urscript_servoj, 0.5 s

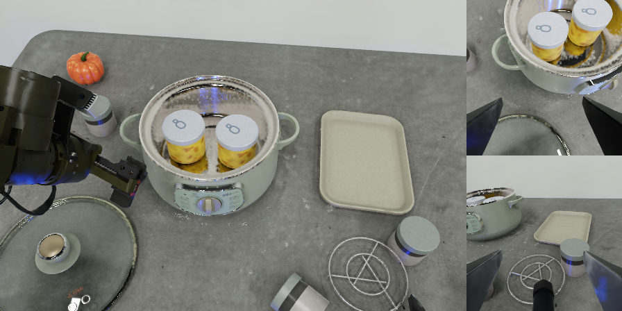R joints 2 1 1 -10 -18 3, 229 -241 140, 92 34 -20, 33 -94 -12, 89. L joints -12 80 63 -35 7 11, 366 202 171, 55 -25 -79, -42 -91 0, 87. Camera 73 6 605, 60 6 -80, 9 -100 0
servoj([0.0360, 0.0213, 0.0250, -0.1760, -0.3214, 0.0534]) # right
rq_move(0) # right
servoj([-0.2081, 1.3941, 1.1044, -0.6044, 0.1249, 0.1891]) # left
rq_move(4) # left

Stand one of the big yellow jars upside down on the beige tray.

servoj([-0.2909, 1.6693, 1.4470, -0.7237, 0.2167, 0.3275]) # left
rq_move(0) # left
